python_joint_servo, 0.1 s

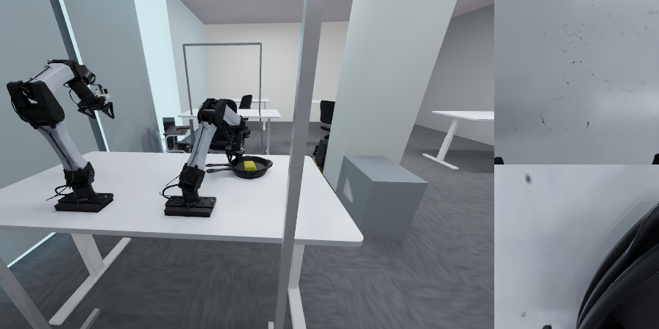R joints -21 126 97 -62 -11 -3, 397 -352 41, 5 19 -98, -32 -93 -20, 39. L joints 14 76 98 -83 7 12, 275 279 328, 49 0 -87, 0 -100 0, 95. Camera -650 -505 487, 92 6 -40, 7 -100 0
right.servo_j([-0.375, 2.206, 1.695, -1.085, -0.199, -0.057])
right.gripper.move(0.039)
left.servo_j([0.247, 1.335, 1.719, -1.456, 0.122, 0.210])
left.gripper.move(0.095)

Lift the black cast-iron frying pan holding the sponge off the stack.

right.servo_j([-0.376, 2.206, 1.695, -1.084, -0.199, -0.057])
right.gripper.move(0.038)
